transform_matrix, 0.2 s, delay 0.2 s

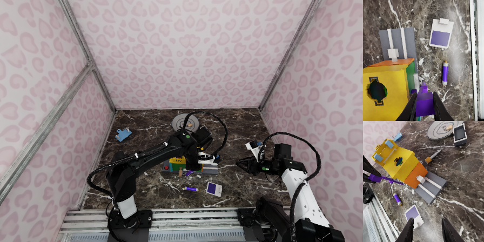R 206 -226 162, 43 72 -55, 57 -69 -45, 34. L 190 -15 159, -1 -27 -96, -99 12 -2, 23. Camera -140 64 874, 66 -1 -75, -2 -100 0
right matrix: 0.701 0.565 0.435 0.206 0.111 -0.689 0.716 -0.226 0.705 -0.454 -0.545 0.162; gripper: 0.034
left matrix: -0.118 -0.993 -0.013 0.190 -0.957 0.117 -0.265 -0.015 0.265 -0.019 -0.964 0.159; gripper: 0.023

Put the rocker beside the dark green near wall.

right matrix: 0.701 0.566 0.434 0.206 0.111 -0.688 0.718 -0.225 0.705 -0.455 -0.544 0.162
left matrix: -0.150 -0.987 -0.063 0.181 -0.989 0.150 -0.002 -0.010 0.011 0.062 -0.998 0.149; gripper: 0.000
